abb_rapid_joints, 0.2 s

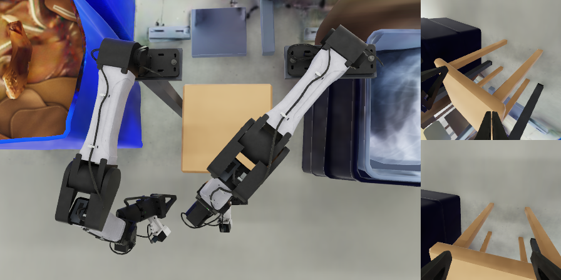R joints 140 171 105 -29 -12 -44, -342 9 -268, -8 -22 -97, -5 98 -21, 91. L joints 170 178 113 -48 -34 -25, -363 199 -263, 22 -61 -76, -3 77 -64, 2. Camera -248 -2 711, 8 8 -99, 1 -100 -8
T_ROB_R: MoveAbsJ [139.9,170.6,105.2,-28.5,-12.0,-43.7], vmax, fine, tool0;
T_ROB_R: g_MoveTo 91.0;
T_ROB_L: MoveAbsJ [169.7,178.2,112.7,-47.7,-33.9,-25.1], vmax, fine, tool0;
T_ROB_L: g_MoveTo 2.4;

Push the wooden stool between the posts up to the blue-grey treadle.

T_ROB_R: MoveAbsJ [140.4,171.2,105.3,-34.6,-10.4,-45.7], vmax, fine, tool0;
T_ROB_R: g_MoveTo 91.6;
T_ROB_L: MoveAbsJ [169.7,179.7,112.4,-51.1,-35.4,-25.9], vmax, fine, tool0;
T_ROB_L: g_MoveTo 2.1;
